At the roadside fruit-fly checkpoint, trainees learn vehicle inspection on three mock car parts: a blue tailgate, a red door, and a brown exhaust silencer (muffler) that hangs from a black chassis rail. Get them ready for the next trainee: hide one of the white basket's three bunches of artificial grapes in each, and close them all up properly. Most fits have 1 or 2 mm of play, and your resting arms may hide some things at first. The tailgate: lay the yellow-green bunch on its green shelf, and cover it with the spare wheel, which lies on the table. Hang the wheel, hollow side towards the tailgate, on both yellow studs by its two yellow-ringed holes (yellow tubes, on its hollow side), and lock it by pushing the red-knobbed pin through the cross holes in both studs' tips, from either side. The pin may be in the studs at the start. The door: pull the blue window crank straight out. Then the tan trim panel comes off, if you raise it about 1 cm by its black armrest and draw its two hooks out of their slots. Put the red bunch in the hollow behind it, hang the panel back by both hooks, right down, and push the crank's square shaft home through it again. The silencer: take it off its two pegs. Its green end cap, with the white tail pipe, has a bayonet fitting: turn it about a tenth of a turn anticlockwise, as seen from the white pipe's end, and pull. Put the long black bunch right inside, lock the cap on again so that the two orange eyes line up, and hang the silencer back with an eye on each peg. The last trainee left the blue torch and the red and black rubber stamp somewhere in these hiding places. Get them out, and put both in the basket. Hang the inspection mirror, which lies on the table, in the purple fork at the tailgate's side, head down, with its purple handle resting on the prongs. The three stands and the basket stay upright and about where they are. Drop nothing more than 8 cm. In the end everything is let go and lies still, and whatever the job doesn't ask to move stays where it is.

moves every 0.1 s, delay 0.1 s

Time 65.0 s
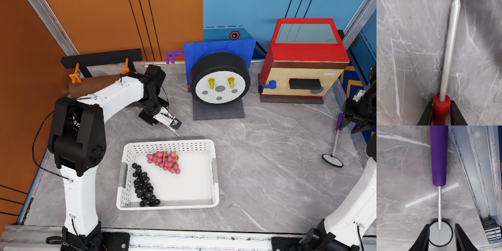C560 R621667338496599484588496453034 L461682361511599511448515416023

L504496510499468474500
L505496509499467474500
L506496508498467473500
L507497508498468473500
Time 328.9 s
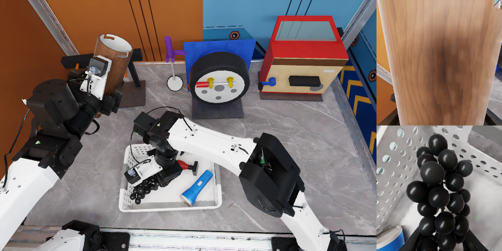C560 R468671298474592471443510582049 L439607351514521597587544478083

R498477506503499505490
R497481504503499505490
R498490502501499503490
hold
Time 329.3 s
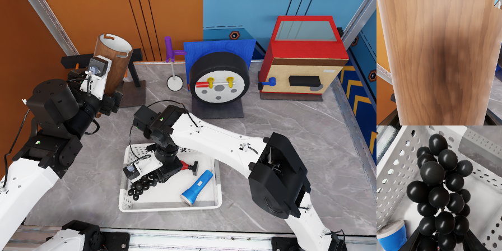C560 R468665300469591474443505582049 L439607351514521597587544478083

R501505499
R500505499
R500505499
R500505498
R500505499
R500505499
R500504498
R500504499
R500504499
R500504499
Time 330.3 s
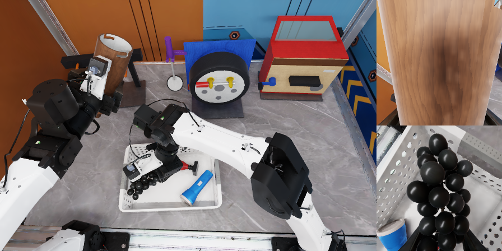C560 R468664300469591473442504582049 L439607351514521597587544478083

R500504499
R500504499
R500504500
R500503500
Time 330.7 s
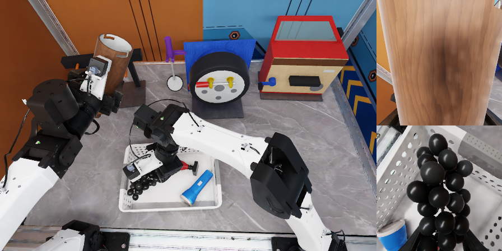C560 R468664300469591473442505582049 L439607351514521597587544478083

hold
hold
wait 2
R499481500501500501490
R499463501502500501490
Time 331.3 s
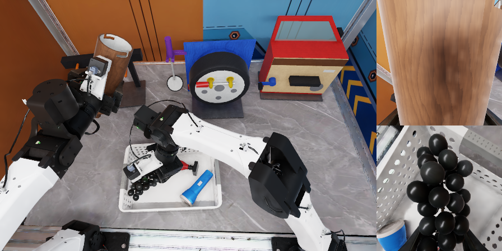C560 R468665300470591472442506582049 L439607351514521597587544478083

R500450510511498502490
R504446518519496502490
R514453528528494499490
R519451536536493498490
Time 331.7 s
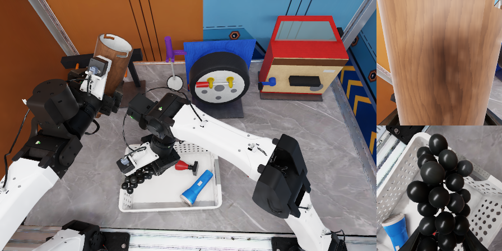C560 R466654303467592480441497581049 L439607351514521597587544478083

R522441543543493499490
R522431548547493500490
R524423550549495499490
R525420552550497498490
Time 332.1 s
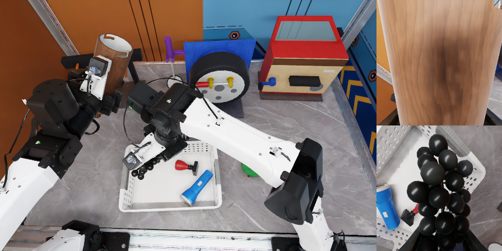C560 R474640315472595513435471570049 L439607351514521597587544478083

R528417550549499496490
R531412549549501496490
R535406543548504496490 L514511501497510502490
R539402539547506496490 L529522501494520503490
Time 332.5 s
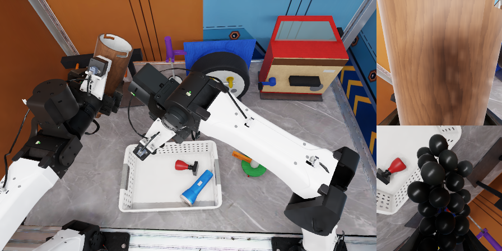C560 R482623327478585548430452552049 L439607351515521597587544477083

R545401532545509495490 L541530499492528503490
R548402528543512494490 L548534494491533503490
R552405521541514493490 L550533487492535502490
R555407517539516493490 L550533481493537501490
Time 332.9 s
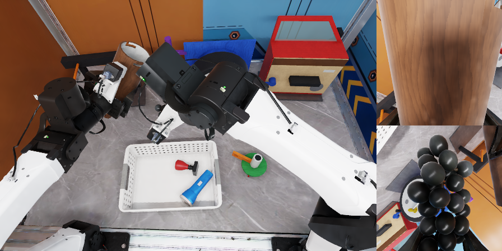C560 R494601334488565575427443538049 L451615352539528588576544452083

R542426511530513497490 L548534475493537500490
R529445506522510500490 L547535471493538499490
R518463504515507501490 L544532466493538497490
R512473503511506502490 L541527462494538496490
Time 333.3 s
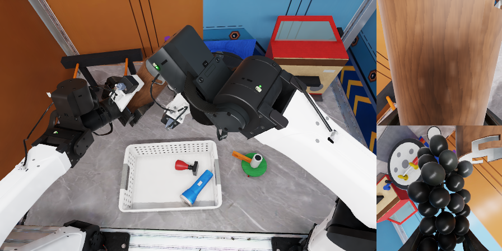C560 R502588336496551586426441531049 L464622346566532568556540427083

R510476502509505503490 L529520468496528496490
R509477501509505503490 L518514476497519497490
R508478501508504504490 L510511483497512498490
R507481499507503503490 L506510488497508499490
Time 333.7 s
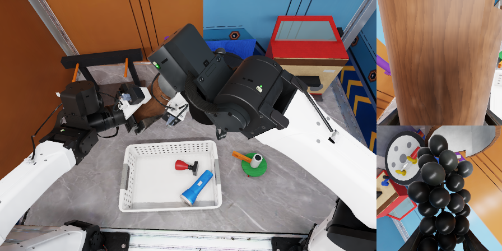C560 R503586337498548588426440531049 L470625341578531554542538418083

R505487498504502502490 L504511490496505499490
R502495498 L503511492496504500490
R498502500 L501510493496503500490
R497504500 L500508495497502500490
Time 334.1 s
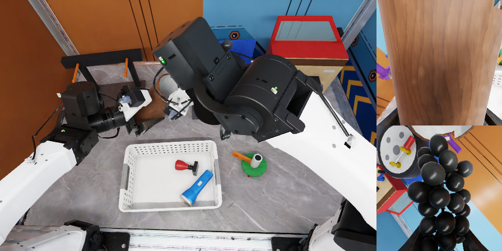C560 R505581336499542591429436529049 L471625339581531550539537416083

R497504500 L500507496497501500490
R498504501 L499506498
R498504501 L498503500
R498504501 L498501501
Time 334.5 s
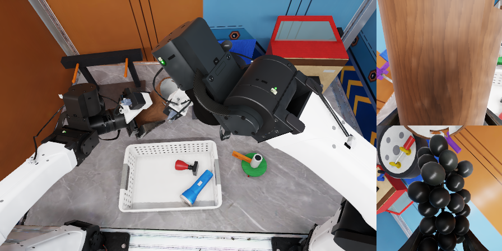C560 R505581336499542591429436529049 L471627338582531548537536414083

R498504501
R498504501
R498504501
R499503500
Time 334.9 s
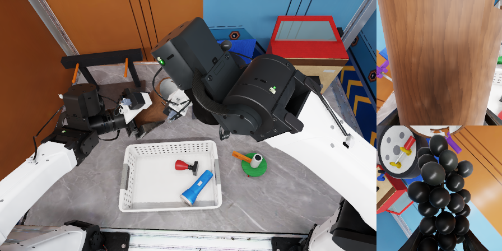C560 R505582336499543590428437530049 L471627338582532548537535414083

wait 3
R496505500
R493509501
R490514501
R487516502
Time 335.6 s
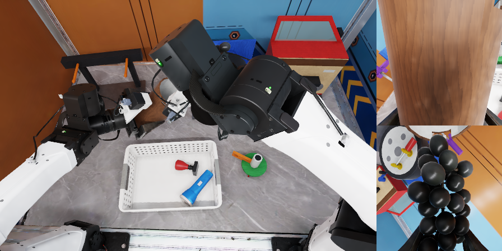C560 R504583337500544590428437530049 L471627338582532548537535414083

R486515502
R486514503501500502490
R489510503
R492507503
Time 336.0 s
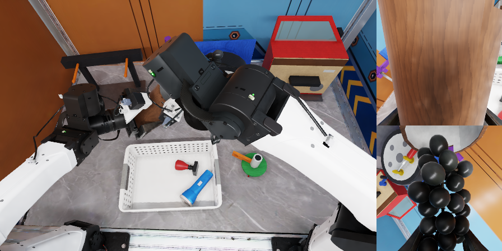C560 R501588337499545589428438530049 L471627338582532548537535414083

R495503502
R497502501
R497503501
R497503501
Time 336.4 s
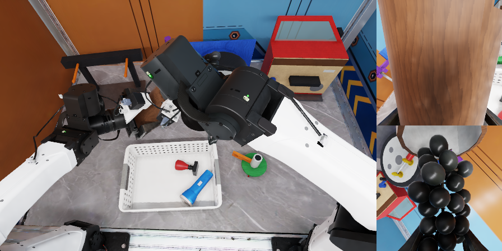C560 R500589337499544590428437530049 L471627338582532548537535414083

R498502501
hold
hold
hold
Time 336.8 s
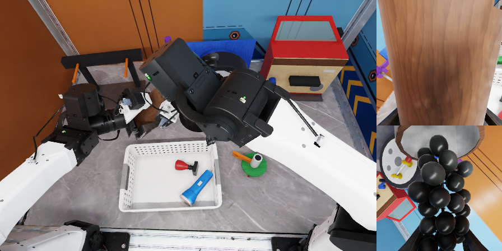C560 R499589337498544590429437530049 L471627338582532548537535414083

R499502501
R497505501
R495507501
R494508501
